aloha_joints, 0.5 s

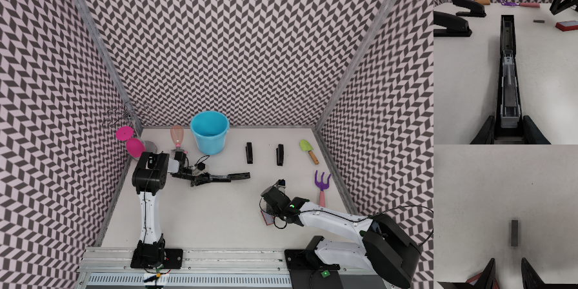R joints 43 70 27 -26 26 48, 218 -200 43, 53 -9 -85, -17 -99 0, 30. L joints -5 127 66 -14 67 75, 365 112 13, 0 -93 -38, -100 0 2, 31. Camera -120 53 885, 64 2 -77, 1 -100 -2
[-0.093, 2.225, 1.151, -0.249, 1.169, 1.304, 0.34, 0.751, 1.220, 0.472, -0.451, 0.446, 0.841, 0.32]

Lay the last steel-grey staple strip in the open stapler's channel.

[-0.093, 2.225, 1.151, -0.249, 1.169, 1.304, 0.20, 0.754, 1.203, 0.444, -0.428, 0.512, 0.866, 0.33]
